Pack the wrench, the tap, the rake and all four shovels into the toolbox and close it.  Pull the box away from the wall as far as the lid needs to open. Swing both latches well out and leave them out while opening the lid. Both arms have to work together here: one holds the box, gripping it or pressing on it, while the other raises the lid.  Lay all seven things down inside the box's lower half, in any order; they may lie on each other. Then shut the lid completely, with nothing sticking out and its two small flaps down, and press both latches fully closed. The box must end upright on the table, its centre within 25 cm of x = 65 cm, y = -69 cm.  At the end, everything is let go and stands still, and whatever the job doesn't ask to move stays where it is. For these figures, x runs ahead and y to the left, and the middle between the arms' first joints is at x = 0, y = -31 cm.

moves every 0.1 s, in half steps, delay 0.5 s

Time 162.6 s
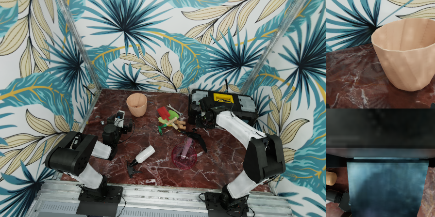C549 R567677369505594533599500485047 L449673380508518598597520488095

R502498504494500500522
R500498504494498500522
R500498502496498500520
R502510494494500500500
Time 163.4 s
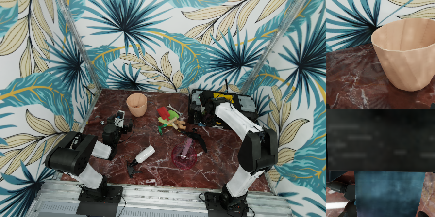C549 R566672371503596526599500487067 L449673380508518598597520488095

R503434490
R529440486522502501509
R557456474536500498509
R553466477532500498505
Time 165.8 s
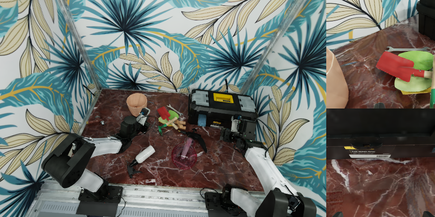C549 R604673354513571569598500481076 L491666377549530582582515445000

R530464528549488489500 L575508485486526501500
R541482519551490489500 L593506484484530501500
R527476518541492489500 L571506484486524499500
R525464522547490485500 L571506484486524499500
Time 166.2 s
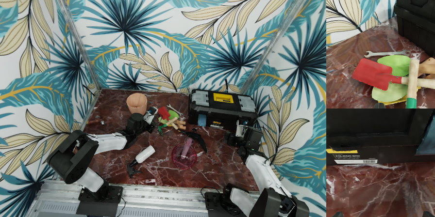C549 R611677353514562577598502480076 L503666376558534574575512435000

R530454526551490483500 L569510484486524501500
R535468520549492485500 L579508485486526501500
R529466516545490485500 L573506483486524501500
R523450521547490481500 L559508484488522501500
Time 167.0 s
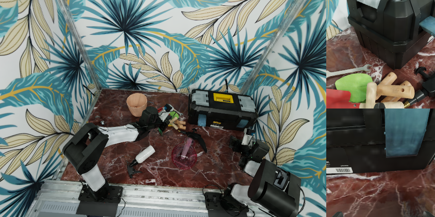C549 R622686354515542590598507481076 L524664374573539556559505419000

R509450509531494486500 L529508490494510500500
R506458506527494488500 L531508490494510500500
R506462506525494488500 L531508490494510500500
R504462506523496491500 L527506490494510500500
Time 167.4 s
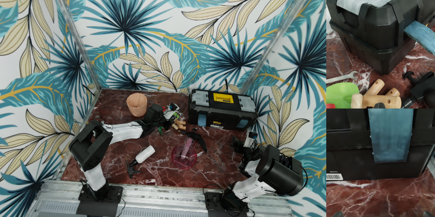C549 R626686355515530594598505483076 L530664373577541549553503415000

R500462506519496491500 L520508493494508500500
R498456506517496491500 L514510493496506500500
R498460504515496491500 L512510493496504500500
R498464504514496493500 L512510493
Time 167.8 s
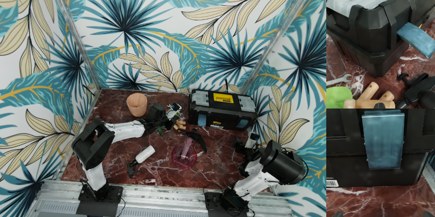C549 R628685355515523596599504484076 L533663372578542546550501414000

R498466504514496493500 L512510493
R498472504512498493500 L510508495
R498478502508498496500 L506502498
R500488502 L504498500
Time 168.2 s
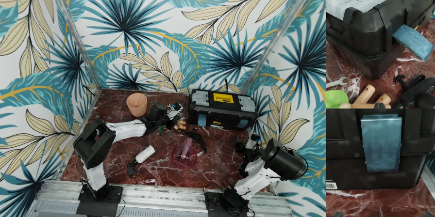C549 R629685356515520597599504484076 L534663372579542545549501413000

R498496500 L502496500
hold
hold
hold
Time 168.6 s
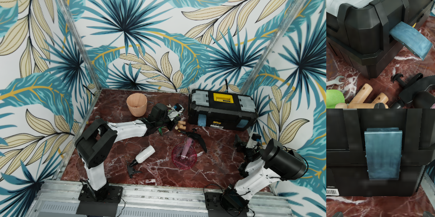C549 R629681356514514598599502486076 L535665372579543543548500412000

hold
hold
hold
hold
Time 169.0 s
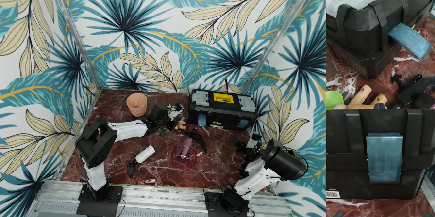C549 R628681356513514598599502486076 L535664372580543543548499412000

R506508528
R514514557
R516514557
R516528557494504504500
R515534551492506506500
R515534553492506506500
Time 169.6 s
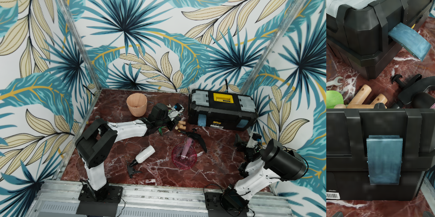C549 R629680356513513598599502486076 L535664372580543543548499412000

R513534547492506506500
R512532539492506506500
R510532539492506506500
R508530528492506504500 L515522513500496500500
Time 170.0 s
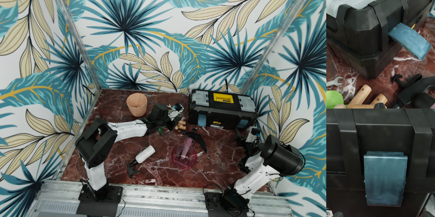C549 R630679366511510599599500488076 L535664372580543543548499412000

R503530518492504504500 L532544524502490498500
R500530508492502506500 L534548528502488498500
R500530508492502506460 L536552534504484496500
R500530508492502504460 L537538546507482492500
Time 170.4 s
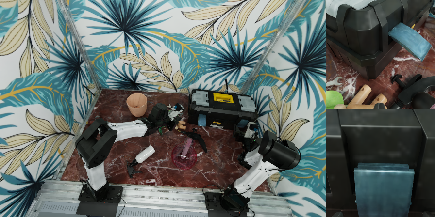C549 R632680373513510599599500487076 L535664372580543543548499412000

R500528508492502504460 L541526552511480489500
R498526498478502505460 L543526553509484491500
R497526488462502508460 L545524553509486491500
R497524478447504511460 L541514552508490494500
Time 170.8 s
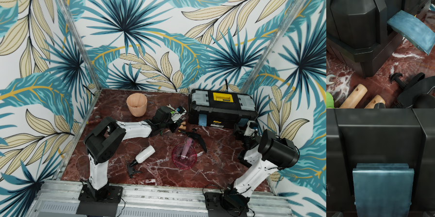C549 R632680375513510599599500487058 L540675372578546543549497413000

R496528470439504512490 L533510544506492496500
R496526468437502512490 L524504535504494498500
R496526466437502512490 L522500529504494498500
R494526462437504512490 L513504519
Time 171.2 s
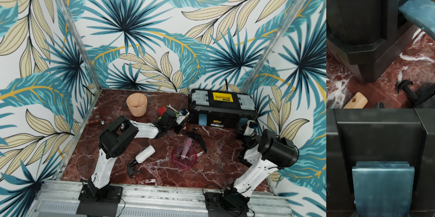C549 R632681375513514598599500487045 L548682379576543548554498416000

R491524458435504512490 L505512510
R491524454435504512490 L500514506
R491522450433504512490 L498512506
R489520449433506512490 L499512508
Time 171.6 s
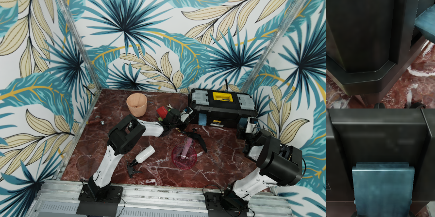C549 R632680373512538592599500487045 L553682385577539551556499417000

R489520445433506512490 L499510508
R488518443433506512490 L499510508
R488516443433506514490 L499512508
R488514443433506514490 L499512508
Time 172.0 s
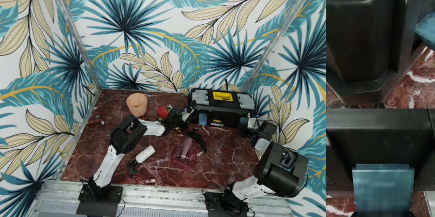C549 R632678371510561579599499488045 L554683385576539551556499417000

R488514443433506512490 L498512506
R488512443433506512490 L498510506
R488512443433506512490 L500508506
R491496446441508512490 L500508506
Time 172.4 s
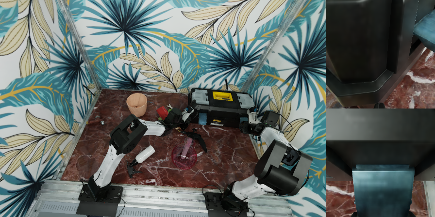C549 R632676369508580560599499488045 L555683386576539551556499417000

R491480450447508511490 L500506506
R491464456455508511490 L500506504
R492450460461508510490 L500504504
R492440468478508507490 L500506504
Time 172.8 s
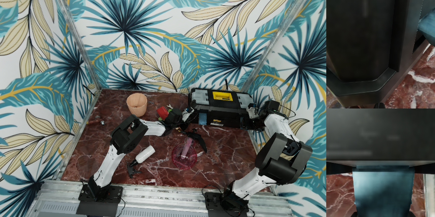C549 R632673367506593537599499488045 L555684386576540552557499418000

R493434478494506504490 L500506504
R495428486508506501490 L500506504
R496434492512504501490 L500504502
R498436502518502501490
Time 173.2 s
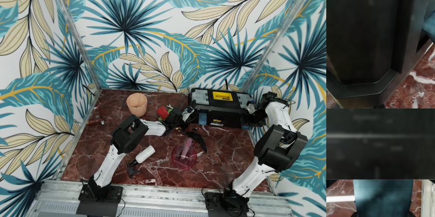C549 R632671366503599515599498489045 L555685387576540552557499418000

R499434508520502501490
R501428514524502500490 L500502502
R501426518526500498490 L500502504
R501428518528500500490 L500504502
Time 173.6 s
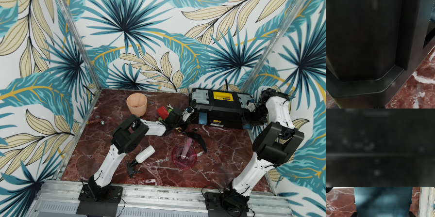C549 R631668364503600507599498486045 L555685387575540552557499418000

R501428520528500500490
R501426522530500498490 L500502502
R501428522530500500490
R501432520528500500490 L500496500
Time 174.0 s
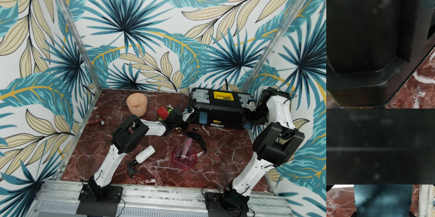C549 R631666364503600508599498486045 L555685387575540552557499418000

R501432520528500500490 L500496500
R501434520528500500490 L500496500
R501436518528500500490 L500496500
R501438518528500500490
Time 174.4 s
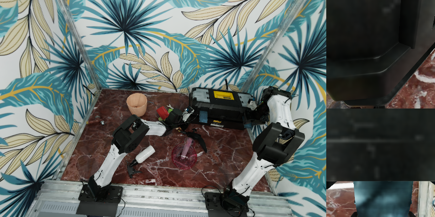C549 R631665364503600509599498486045 L555686387575540552557499418000

R499440518526500500490 L500496502
R497446516524500500490 L500496500
R495456512520500501490 L500496500
R494476506512500501490
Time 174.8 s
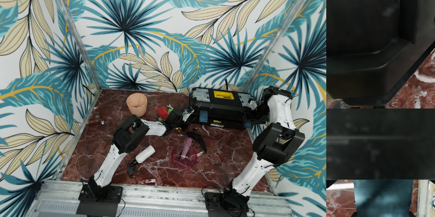C549 R631664365503600509599498486045 L555686387575540552557499418000

R494492502
R492504502
R492506502
R494506502
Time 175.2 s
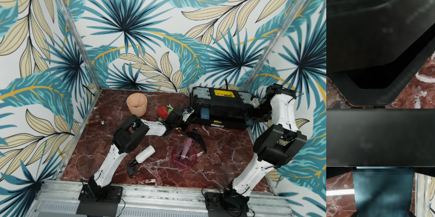C549 R632658367504598519599498485045 L555686387575540552557499418000

R494506502 L500496500
R494506502
R494506502
R494506502
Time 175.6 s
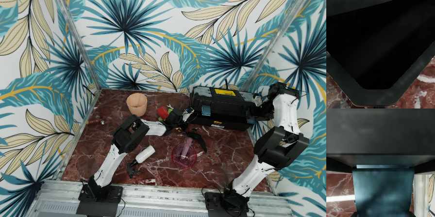C549 R632656367505598521599499485045 L555686387575540552557499418000

R496506500
R496506500
R498506500
R498506500
R498506500
R496506500
R498506500
R498504500
R498506500
R496506500
R498504500498500502520 L485476485502502496500
R498504500498500502520 L470456470504502494500
R498504500498500502518 L466448468504502494500
R513490479505504490532 L496426494509502489500
R512470467519504487531 L525420520511502483500
R499462458531506484517 L547450539507502490500
R494462460537508484500 L559476548502502494500
R476494473533508484500 L542514533
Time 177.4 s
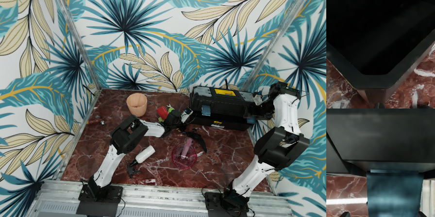C549 R630654369500597526599504486064 L551685384575540552557499418000

R463526484529510486500 L519552511489502511500
R463542492523512489500 L504542498491502509500
R456544501525514488500 L504542496493502508500
R458538507531516486500 L504550496493502508500
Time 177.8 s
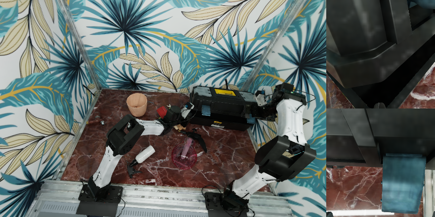C549 R625646364501590544599505489095 L557668389579526556558501418000

R470534506527518486500 L504554496493502508500
R485540517531522486500 L504562496493502508500
R498546530539526484500 L504566496492502506500
R504566540543526485500 L502558496492502506500
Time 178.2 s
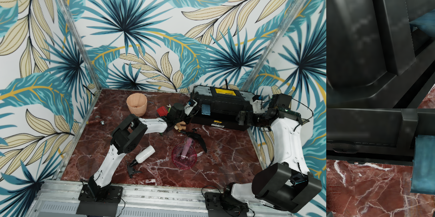C549 R613648359501580560600505492095 L559671391579527556558501418000

R513564549547528485500 L502552496492502506500
R531530548539528486500 L502544494492502506500
R533516550541528485500 L500542494492502506500
R535510548541528487500 L500542494492502506500
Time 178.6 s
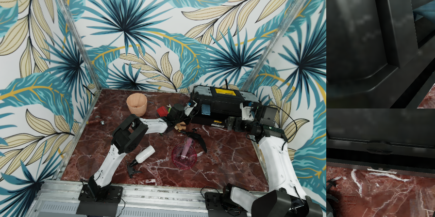C549 R601653359500567574600505496095 L560674391578528555558500418000

R529534540535528488500 L500544494492502506500
R532532528523528491500 L500540494492502506500
R534518526523528491500 L500530494494502506500
R537508522524528493500 L500526494494502506500
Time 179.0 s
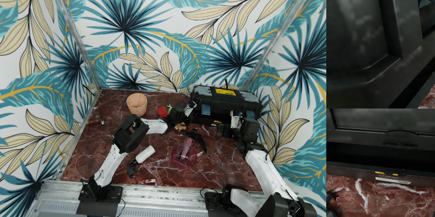C549 R597661363501552585600504496095 L560675391578528555558500418000

R535520516518526493500 L500526494494502506500
R533530512514526495500 L500526494494502506500
R533528510512526495500 L500524494494502506500
R531528508512526495500 L500524494494502506500
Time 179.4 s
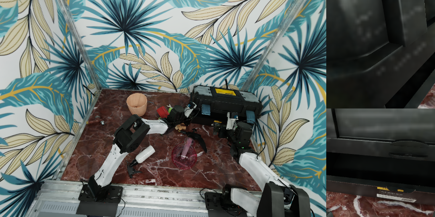C549 R595665368502540592600503496095 L560677391578529555558500418000

R533526508512526495500 L500524494494502506500
R534524504508526498500 L498524494494500506500
R536520500504526498500 L498524496494500506500
R538518496502526498500 L498524494496500506500
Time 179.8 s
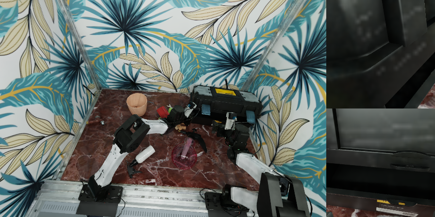C549 R594667371503531595600502496095 L560677391578529555558500418000

R536524494498526498500 L498522494496500504500
R536532492494526500500 L496522496496500504500
R536536492492526500500 L496522496496500504500
R536532492492524500500 L498522496496500504500
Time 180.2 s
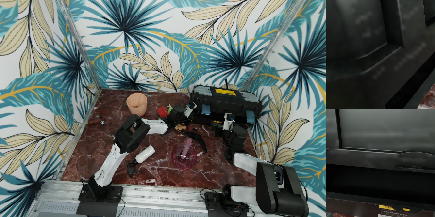C549 R594667372503525597600501496095 L560677391579529555557500418000

R532518494496520498500 L498522494496500504500
R526504496498516498500 L498522496496500504500
R520500499500512496500 L496522496496500504500
R514500499500510498500 L498522494496500504500
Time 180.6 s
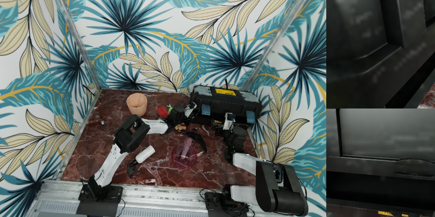C549 R594668372505524597600502494095 L560677391579529555557500418000

R508500500 L498522494496500504500
L498522494496500504500
L498522496496500504500
L498522496496500504500
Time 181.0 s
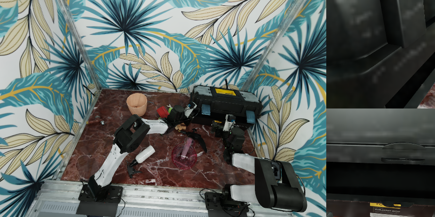C549 R597670372512526596599501487095 L560677391579529555557500418000

L498522496496500504500
L498522496496500504500
R501502524 L498522496496500504500
R505502550502498500500 L498520496496500504500
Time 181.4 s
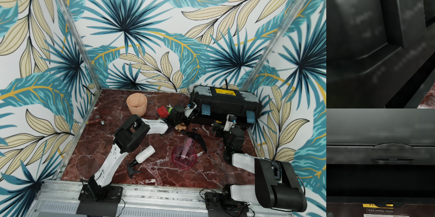C549 R598670372515525596599501484095 L560677391579529555557500418000

R508498572 L498522494496500504500
R509482582510498497500 L496522496496500504500
R511474581514498497500 L498520496496500504500
R513476581514498497500 L498522496496500504500
R509480556512498497500 L496522496496500504500
R506480532510498497500 L496522496496500504500
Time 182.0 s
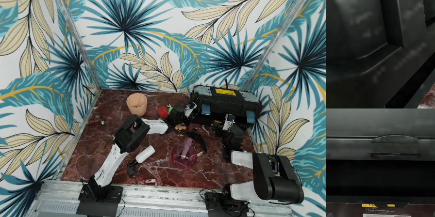C549 R599675376515529594599500484095 L560677391579529555557500418000

R505466520508498498500 L498522494496500504500
R505454524508498500500 L496522496496500504500
R506446530 L498522496496500504500
R506444528502498500500 L498522496496500504500
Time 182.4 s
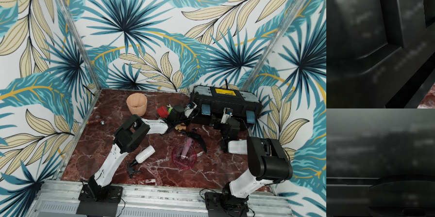C549 R600674388515526595599501484095 L560677391579529555557500418000

R506432528496498498500 L496520494496500504500
R506414528494496498500 L496520496496500504500
R506396530492496499500 L496518496496500504500
R506380534494496498500 L496518496496500504500
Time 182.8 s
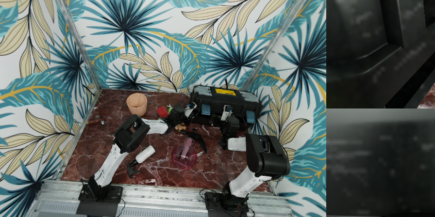C549 R600672391515525596599501484095 L560677391579529555557500418000

R504366538498496500500 L496518496494498504500
R504354540502496500500 L496518496494498504500
R504360536512498501500 L496518496496500506500
R506360538514498503500 L496516496496500506500
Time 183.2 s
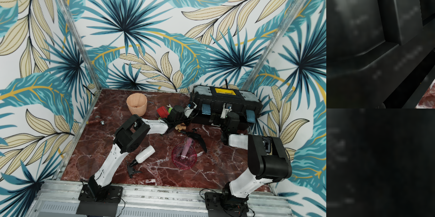C549 R600674391515540590599500484095 L560677391579528555557500418000

R506360540512500503500 L496516496496500504500
R506364540518500503500 L496516496496500504500
R507360550514500503500 L496518496485500519500
R509372554504500506500 L496520496476500532500
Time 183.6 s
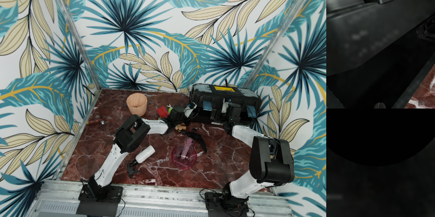C549 R601670394514555582599498485095 L560677391579528555557500418000

R510372567498500506500 L496522496469500544500
R511372573498500506500 L492524493467500548500
R510392571502500508500 L491522489474500538500
R510412567504500506500 L489522489486500525500
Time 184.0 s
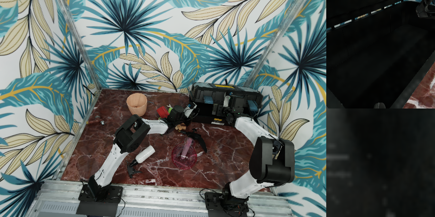C549 R601663395513562578599497485095 L560677391579529554557500418000

R512428565506500506500 L489520489493498514500
R512434569508502505500 L491520489495498510500
R513442573512502505500 L491520489495498510500
R515452573512502505500 L491520489495498510500
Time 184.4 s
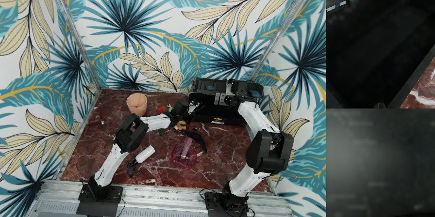C549 R602649405513568572599497486095 L561677393572550549557498418000

R513466549510502505500 L489520489495498510500
R513474547512502505500 L491520489495500510500
R513482543514502503500 L489520489495500510500
R515480549516502503500 L491520489495500510500
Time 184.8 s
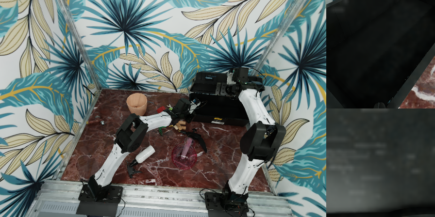C549 R603642416512568572599497486095 L561677392571551548557499418000

R515482541516502503500 L491520489495500510500
R514478539516502503500 L491520489495500510500
R516472537518502501500 L491520489495500510500
R516468539520502501500 L491520489495500510500
